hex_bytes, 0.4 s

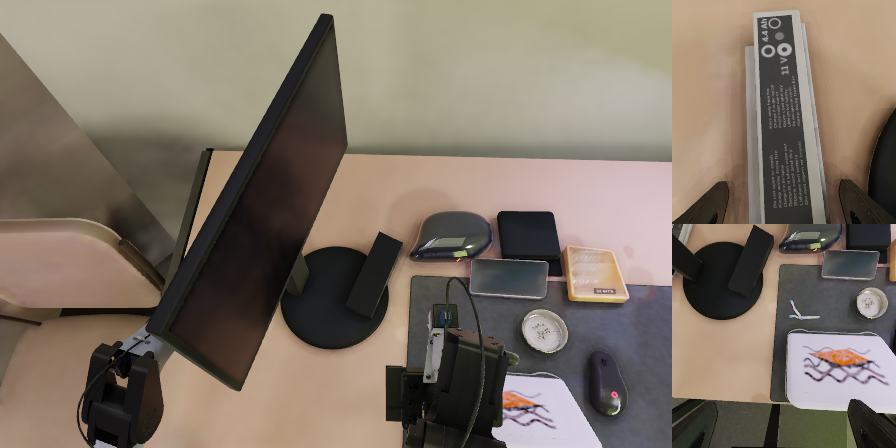R 74 668 135, 2 88 48, 100 0 -5, 92. L -251 968 470, 23 80 56, 92 0 -38, 78. Camera 985, -8 86 50, 100 9 0

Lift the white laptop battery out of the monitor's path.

8008008008008008000007FB7FD8057FE7F67FC35C
